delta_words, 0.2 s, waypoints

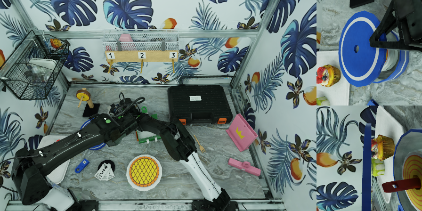R -291 778 487, -95 23 -19, 23 97 3, 5. L -251 693 403, -50 69 52, 82 57 3, 82. Camera 898, 0 78 63, 100 0 0

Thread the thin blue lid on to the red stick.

R left 3 near 5 ccw 1 close 5 L open 1
